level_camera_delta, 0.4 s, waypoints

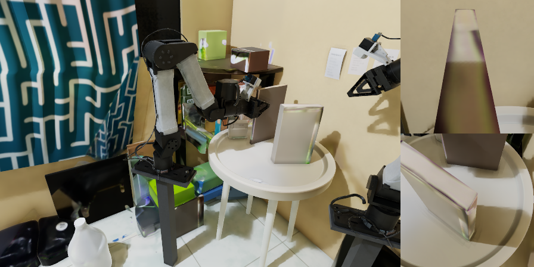R 450 204 653, -47 68 57, 78 2 62, 61. L 243 322 859, 87 7 49, 49 0 -87, 46. Camera 987, 0 47 88, 100 -1 0

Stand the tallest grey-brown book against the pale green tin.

R500500500500500500499 L500499500501500499496
